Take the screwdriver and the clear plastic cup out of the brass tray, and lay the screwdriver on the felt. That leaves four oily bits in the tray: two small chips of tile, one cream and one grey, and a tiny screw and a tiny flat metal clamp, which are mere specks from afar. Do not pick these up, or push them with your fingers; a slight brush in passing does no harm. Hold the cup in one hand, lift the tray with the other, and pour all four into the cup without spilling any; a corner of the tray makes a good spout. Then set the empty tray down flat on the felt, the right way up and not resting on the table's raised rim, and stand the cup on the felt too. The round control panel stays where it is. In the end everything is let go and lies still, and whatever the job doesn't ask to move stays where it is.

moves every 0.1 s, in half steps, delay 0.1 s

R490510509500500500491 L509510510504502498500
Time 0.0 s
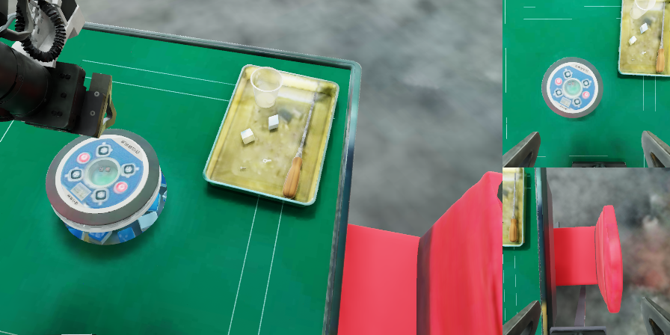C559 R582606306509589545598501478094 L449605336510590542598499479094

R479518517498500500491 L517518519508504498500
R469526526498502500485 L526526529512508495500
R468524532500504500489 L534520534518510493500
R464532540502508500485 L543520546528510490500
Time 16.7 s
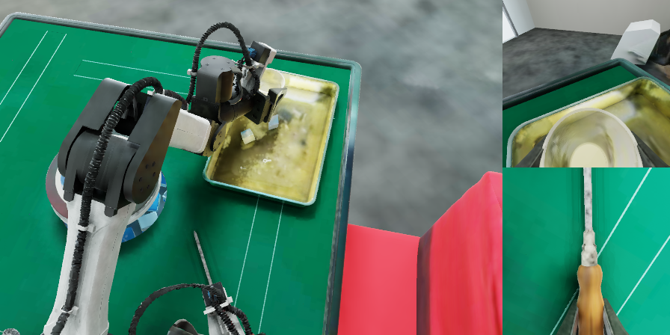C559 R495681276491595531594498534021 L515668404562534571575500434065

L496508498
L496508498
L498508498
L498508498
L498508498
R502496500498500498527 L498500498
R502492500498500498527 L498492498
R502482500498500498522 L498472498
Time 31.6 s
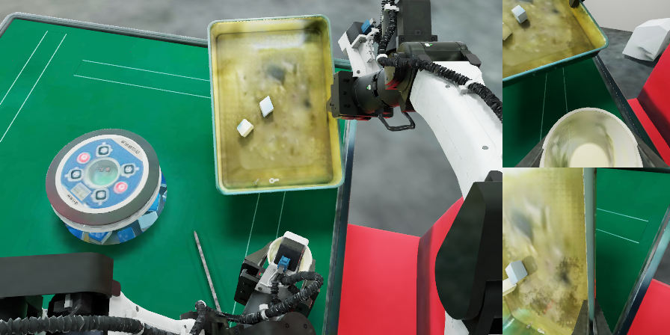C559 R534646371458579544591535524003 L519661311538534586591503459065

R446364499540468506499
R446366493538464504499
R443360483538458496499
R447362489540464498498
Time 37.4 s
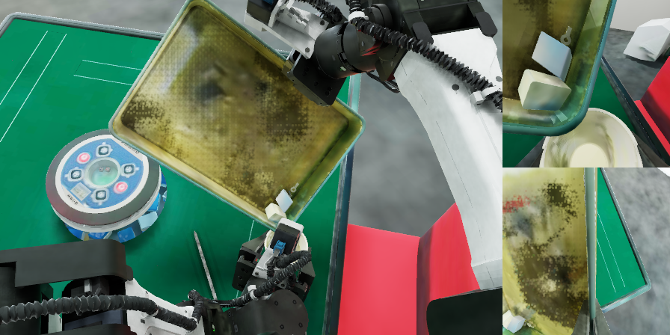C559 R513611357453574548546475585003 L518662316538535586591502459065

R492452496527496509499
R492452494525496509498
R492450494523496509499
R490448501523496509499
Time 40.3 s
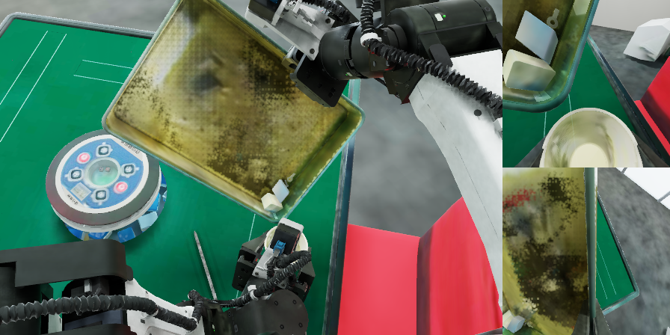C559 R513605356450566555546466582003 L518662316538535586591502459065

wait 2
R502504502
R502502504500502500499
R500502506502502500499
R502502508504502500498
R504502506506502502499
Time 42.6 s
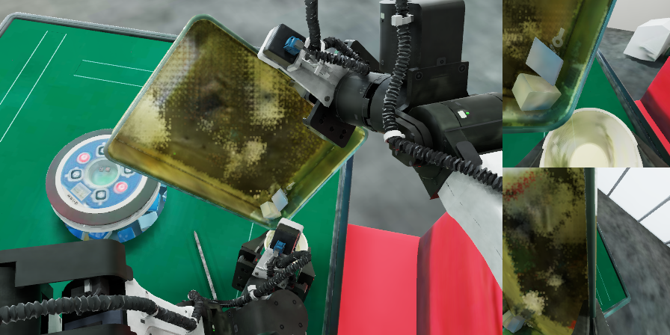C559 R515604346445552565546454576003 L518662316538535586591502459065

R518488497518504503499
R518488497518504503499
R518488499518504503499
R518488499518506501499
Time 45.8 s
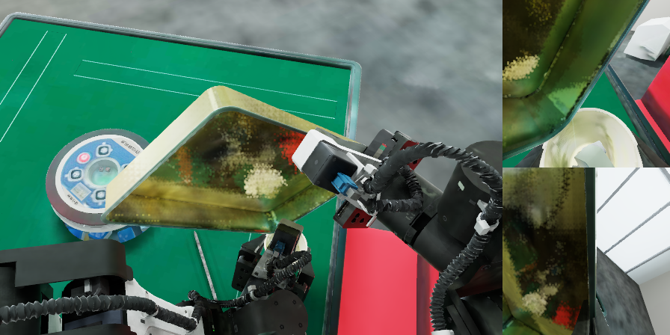C559 R519597322439517577550433554003 L518663316537535586591503459065

R519508523502512498499
R519508523502512500499
R519508523502512500499
R519508523502512500499
R519508523502512498499
R520508527498514500499
R518506531496514500499
R516504539488518503499 L502498498
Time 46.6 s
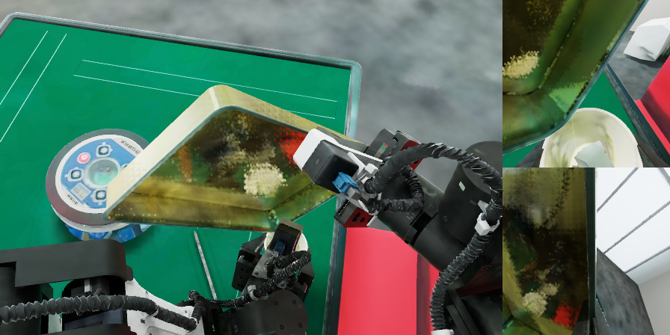C559 R519597323439517578550432554003 L518662316538535586591502459065

R517502549482520505499 L500498496
R515496561474526509499 L500500496
R516492567469530512499 L500500494
R516502573461534514499 L500500492
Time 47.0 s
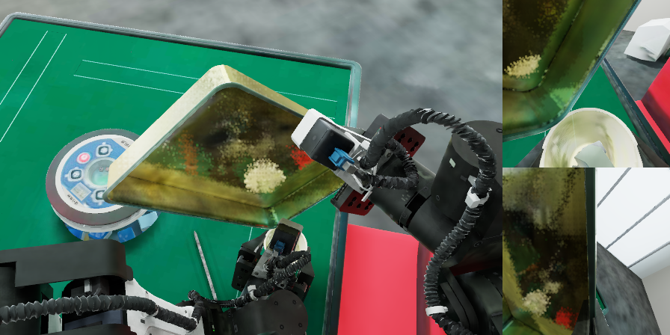C559 R519597328442520579554437556003 L518662316537535586591503460065

R516516577453536517499 L499502488
R514530577447536517499 L497504488
R514540575445538517499 L497508488
R514548573443538517499 L495512490
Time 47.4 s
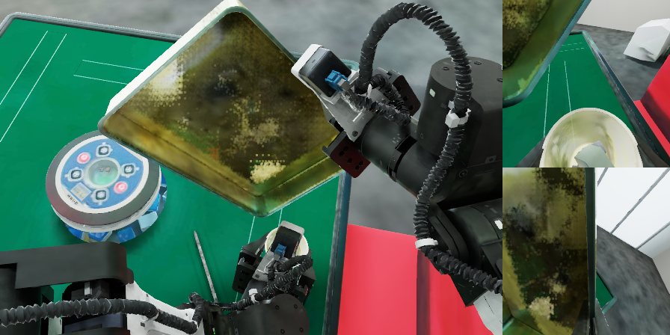C559 R520596338450531581565452559003 L518662315538534586591503459065

R514554569443538517499 L493518490
R514560565443538517499 L494522492
R515566561443538517499 L494528492
R515572557443536517499 L492530494
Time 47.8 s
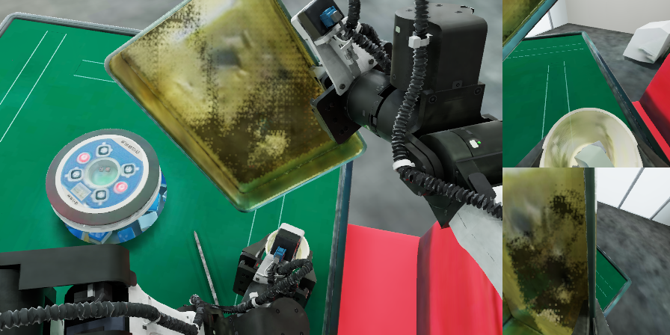C559 R520601349457545578576472558003 L519662314538533586591502459065

R517576555443536517499 L492530494
R519582551443536515499 L494528494
R521588547443538515499 L496526494
R524594543441538515499 L494524494
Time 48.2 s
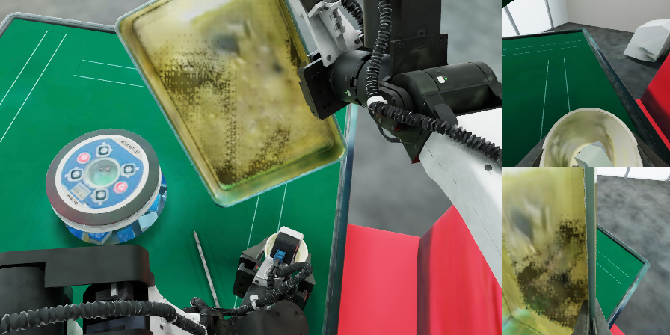C559 R519608357461559571584492553003 L518665314537534586591503459065

R528598540441538513499 L494522494
R532604536439538513499 L494524494
R532606530439536513499 L494524494
R531612522439534515499 L494524494
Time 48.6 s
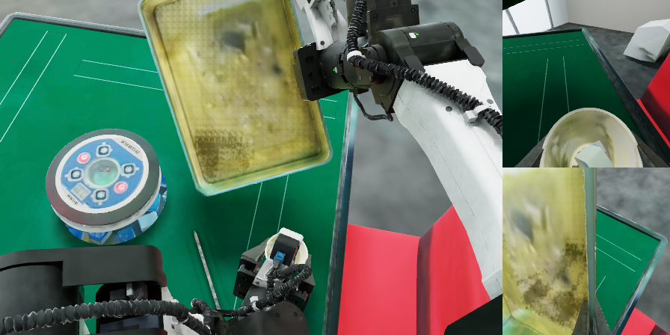C559 R519617364464569563590508542003 L519666314538533586591502459065

R527616517437534516499 L492522494
R525620511437532518499 L492520494
R522620507435530518499 L492520494
R522624499435528520499 L492520494
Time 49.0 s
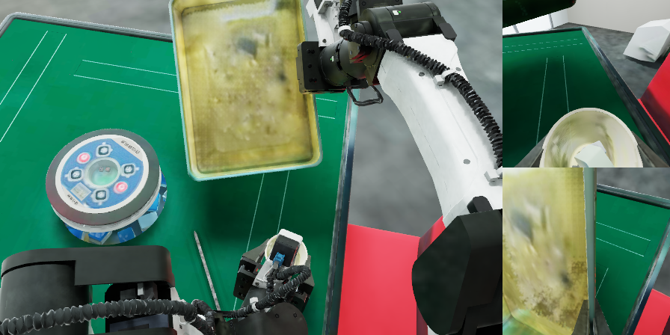C559 R523631372467580550594525522003 L519667314538533586591502459065

R522626491435528520499 L492522494
R519604479445522515499 L492520494
R516604471449518513499 L492520494
R514606467453516511499 L492518494
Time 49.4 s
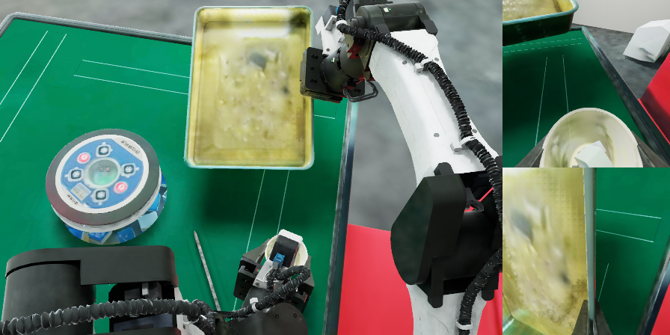C559 R525645376466586538594535505003 L519667314538533587591502459065

R514612469455516513499 L492518494
R518624461457514510499 L492518494
R521630453460512508499 L492518494
R519624451464508506499 L492518494
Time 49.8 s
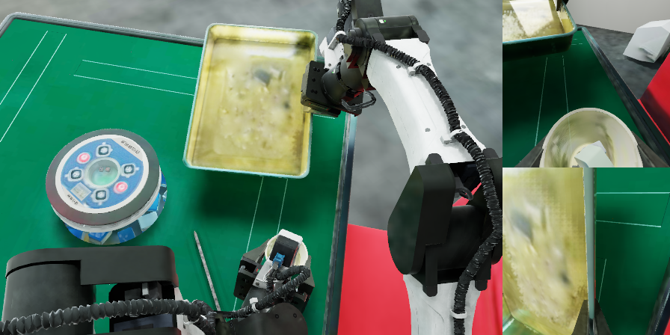C559 R526653375464588531592539495003 L519667314538533587591501459065

R516606457474504505499 L492516494
R510578469484502505499 L494512496
R509568473488502505499 L496508498
R509548473488502505499 L498508498
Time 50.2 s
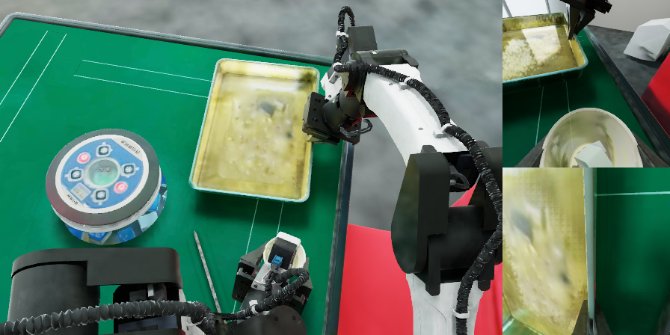C559 R528670370464590522591540488003 L518668314537534586592502460065

R509538477490502505499 L498508498
R509532479490500505499 L498508498
R509532475488500503499 L498508498
R509532473488500503499 L498508498
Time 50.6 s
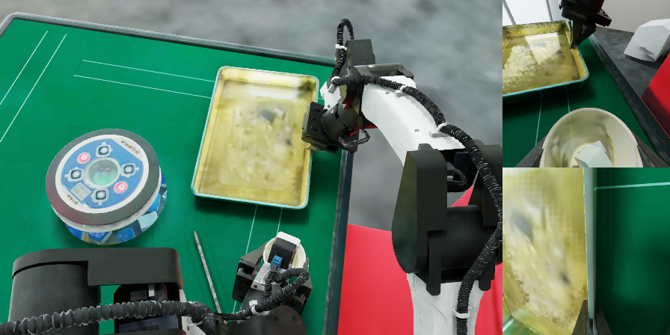C559 R528675370463590523591540488003 L518668314537534586592501460065

R506534470486500503499 L498508498
R508538467484500503499 L498508498
R510540469486500499499 L498508498
R510542469486500499499 L498508498
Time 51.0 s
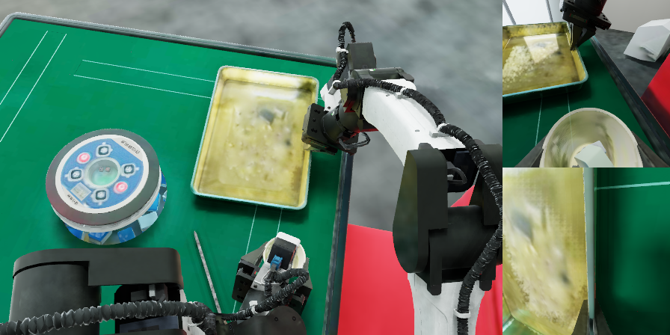C559 R528676370461589524590542488003 L518668314537533587592501460065

R508540469486498497499 L498508498
R508540469486498497499 L498508498
R508540469486498495499 L498508498
R508540469486498495499 L498508498
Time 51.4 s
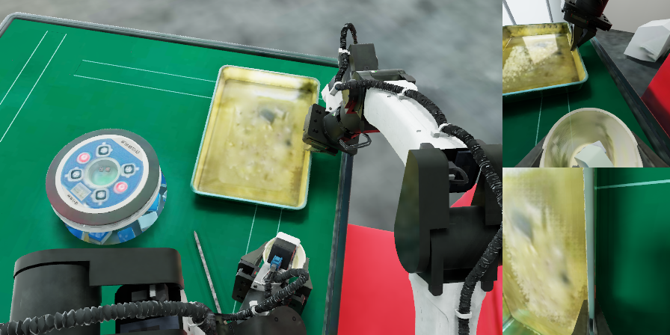C559 R528676370460589524589543487003 L518668314537533587592501460065

R508540469486496495499 L498506498
R508540469486496495499 L498506498
R508540469486498495499 L498506498
R508540469486498495499 L498506498
R508540469486498495499 L498506498
R508540469486496495499 L498506498
R508540469486496495499 L498506498
R508538471486496495499 L498506498
R510538469486496495499 L498506500
R508538469486496495499 L498506498
R508538471486496495499 L498506498
R508538469486496495499 L498506498
R508538469486496495499 L498506498
R508538469486496495499 L498506500
R508538469486496495499 L498506500
R508536469486496495499 L498506500
R510536471486496495499 L498506498
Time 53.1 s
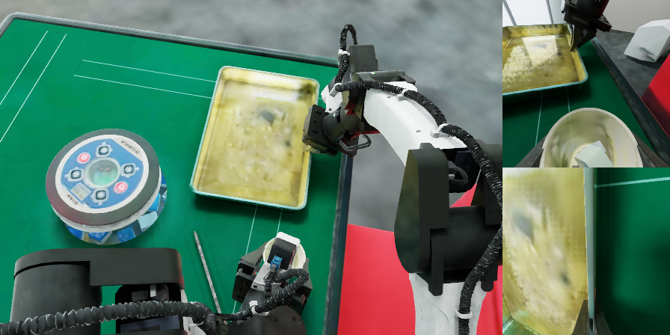C559 R528676370460588524589544487003 L518668314537533587592501460065

R511534473486498493499 L498506498
R511534473486498493499 L498506498
R511534473488498493499 L498506500
R511534473488498493499 L498506500
R507526480486498493532 L498502500500502502530
R501518484486496493532 L498500500500502502530
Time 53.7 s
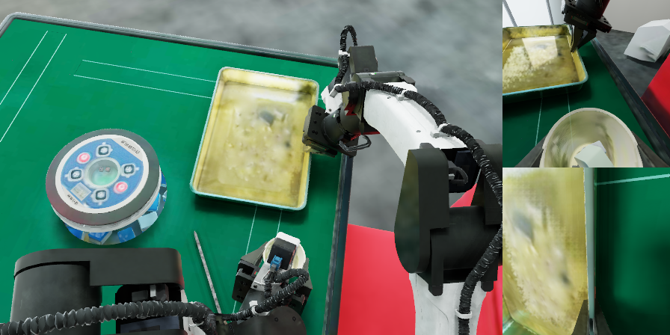C559 R528677370460588524589544486003 L518668314537533587592501460065

R503518486488496493520 L500496500500500502520
R505522482486498493500 L508486504
R512530469480498493500 L510474501504500492500
R514526467480498493500 L514462501503500488500
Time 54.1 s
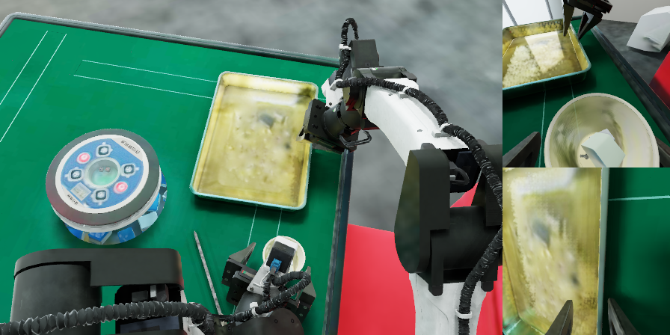C559 R528674372459587527588545488033 L516672313536538585591507459093

R518516465480498493500 L514450497503500486500
R520504461480498493500 L512436495505498484500
R524486459480498493500 L510426491505498484500
R532470456480498493500 L505422490505496486500
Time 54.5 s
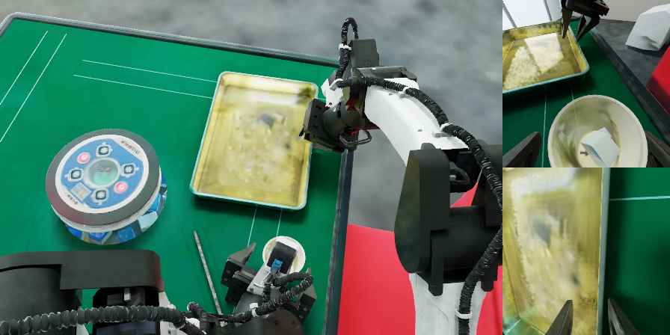C559 R528674372459588526589545488033 L516669312537538585590508457093

R536456456484498493500 L501420490505494486500
R540448456484498493500 L498422492505492488500
R536448456486498495500 L500428498505490488500
R530454458486498495500 L504430500505490486500
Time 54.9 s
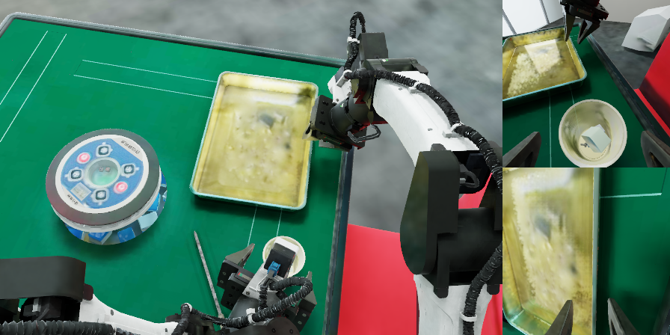C559 R531669370460588525589544488033 L515662308539538584589507455093

R526466459484498495500 L508436504505490486500
R522474459482498495500 L508438504505492484500
R518482461484498495500 L512444507505492482500
R518488461484498495500 L514446507507492480500
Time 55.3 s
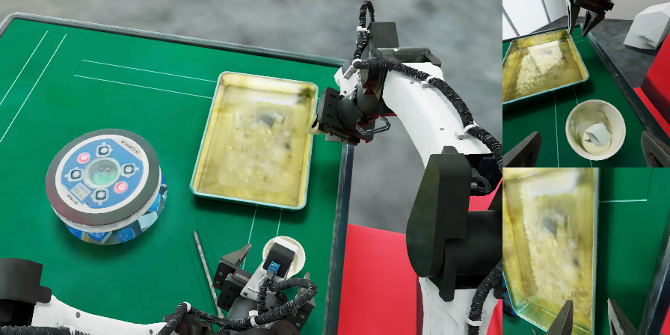C559 R532664370460588525589544488033 L513659307537540584589510456093

R516492463484498495500 L517448509507492480500
R516492463484498497500 L519446509507492478500
R516490465484500497500 L519446509507492478500
R516490467486500497500 L521446509507492476500
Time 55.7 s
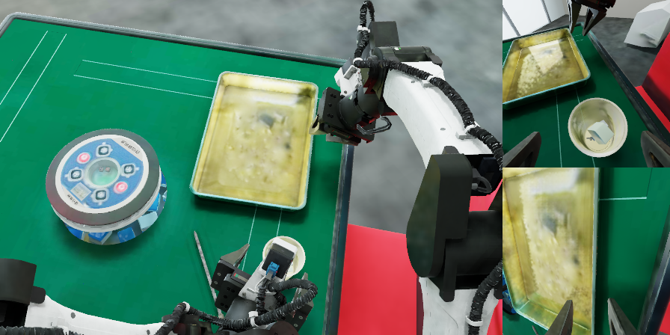C559 R532664369460588525589544488033 L513660307537540584589511456093

R516490467486500495500 L521446509507492476500
R514492467486500495500 L521444509507492476500
R516492467486500495500 L521444509507492476500
R516492467486500495500 L521446511507492476500
R514490467486500495500 L521444511507492476500
R514490467486500495500 L521444511507492476500
R516492467486500495500 L521444509507492476500
R514492467486500495500 L521444511507492476500
R514492467486500495500 L521444511507492476500
R516492467486500495500 L521444511507492476500
R516492467486500495500 L521444509507492476500
R514492467486500495500 L521444511507492476500
R514490467486500495500 L519450509505492478500
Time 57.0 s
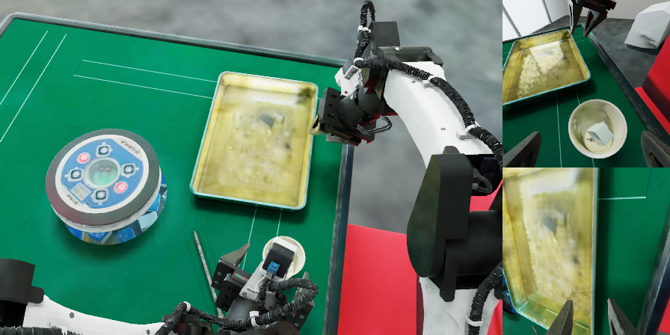C559 R533664369460588524589544488033 L513659307537540584589510456093

R516492467486500495500 L514460507505494482500
R514492467486500495500 L514462507505494482500
R514490467486500495500 L512464507505494484500
R516492467486500495500 L512464507505494484500
R514492467486500495500 L514464505505494484500
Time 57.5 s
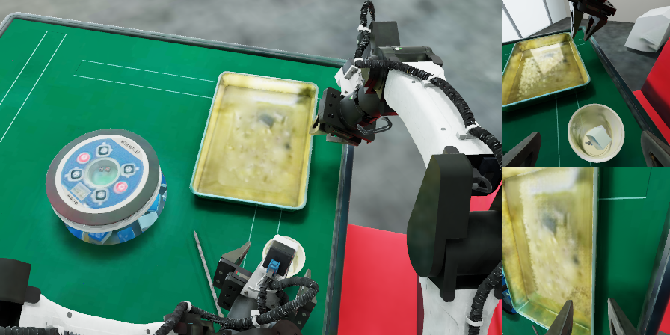C559 R533664369460588524589544488033 L514657308537538585590509457093

R514492467486500495500 L514464505505496484500
R516492467486500495500 L514464505503496484500
R516490467486500495500 L514464505503496484500
R514492467486500495500 L514464505503496484500
R514492467486500495500 L514464505503496484500
R514492467486500495500 L514464505503496484500
R514492467486500495500 L514464505503496484500
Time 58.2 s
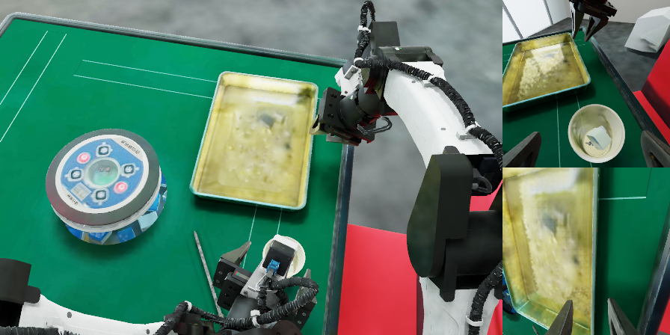C559 R533664369460588524589544488033 L514657308536538585590509457093

R514492467486500495500 L512470505503496486500
R514492469486500495500 L506480504503496490500
R515494473488500497500 L502490504502498494500
R513500477490500497500 L502492502502498494500
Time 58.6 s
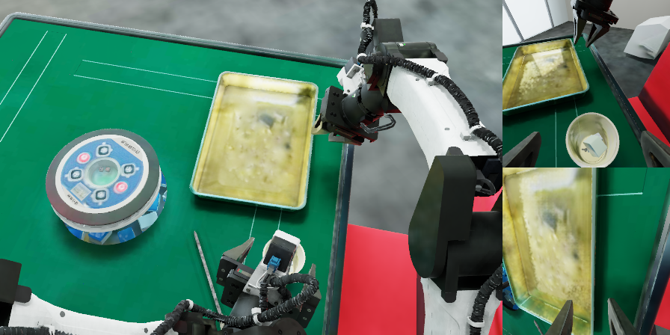C559 R533663368460589523589543487033 L515654308537536586591505459093

done
